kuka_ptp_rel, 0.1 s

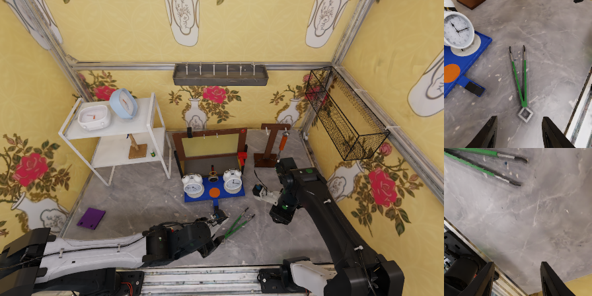R joints 6 72 60 -79 -2 -50, 186 -278 134, -1 4 -100, 83 -55 -2, 50. L joints -76 82 45 -8 -15 -14, 138 -56 114, 42 -61 -68, -83 -56 -1, 50. Camera -63 -63 801, 65 -2 -76, -2 -100 1

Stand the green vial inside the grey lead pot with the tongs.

R: PTP_REL {A1 -4.64, A2 1.00, A3 1.75, A4 -1.03, A5 -0.36, A6 2.06}
R: GRIP(50.0)
L: PTP_REL {A1 -0.05, A2 3.73, A3 1.06, A4 1.13, A5 -0.90, A6 -0.66}
L: GRIP(51.7)
